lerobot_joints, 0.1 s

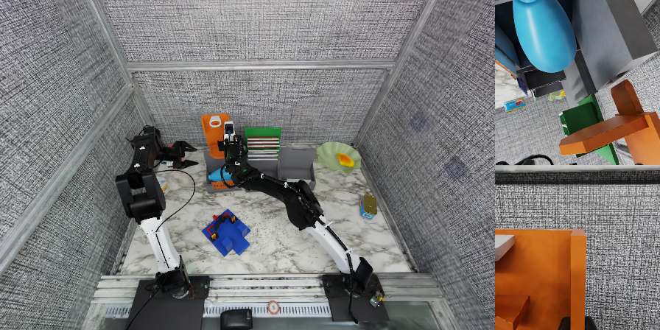R joints 48 149 129 37 40 -11, 538 139 301, 96 11 25, 11 -99 0, 7. L joints 16 120 109 -64 58 -81, 466 294 208, 36 -77 -53, 91 17 37, 60. Camera -156 56 856, 66 1 -75, -1 -100 -2
{"right_j1.pos": 48.3, "right_j2.pos": 149.0, "right_j3.pos": 129.3, "right_j4.pos": 37.3, "right_j5.pos": 39.7, "right_j6.pos": -10.7, "right_grip.pos": 7, "left_j1.pos": 16.2, "left_j2.pos": 119.6, "left_j3.pos": 108.6, "left_j4.pos": -64.3, "left_j5.pos": 57.5, "left_j6.pos": -80.8, "left_grip.pos": 64}

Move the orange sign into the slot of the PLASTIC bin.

{"right_j1.pos": 48.1, "right_j2.pos": 149.4, "right_j3.pos": 127.2, "right_j4.pos": 39.5, "right_j5.pos": 39.6, "right_j6.pos": -10.6, "right_grip.pos": 0, "left_j1.pos": 16.2, "left_j2.pos": 119.6, "left_j3.pos": 108.6, "left_j4.pos": -64.3, "left_j5.pos": 57.5, "left_j6.pos": -80.8, "left_grip.pos": 64}
